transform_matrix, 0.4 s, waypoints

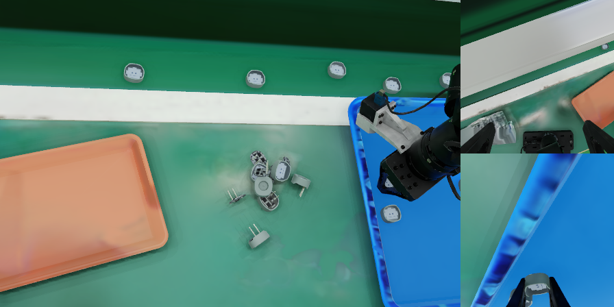R 344 -352 25, -2 -1 -100, 77 -64 -1, 25. L 189 353 302, 47 -1 -88, 0 -100 1, 95. Camera 0 1 705, 40 -15 -90, 25 -93 26
right matrix: 0.636 0.772 -0.023 0.344 0.772 -0.636 -0.012 -0.352 -0.024 -0.010 -1.000 0.025; gripper: 0.025
left matrix: 0.883 -0.003 0.470 0.189 0.000 -1.000 -0.006 0.353 0.470 0.006 -0.883 0.302; gripper: 0.095

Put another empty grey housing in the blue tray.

right matrix: 0.624 0.782 -0.010 0.349 0.782 -0.624 -0.002 -0.350 -0.008 -0.007 -1.000 0.024; gripper: 0.014
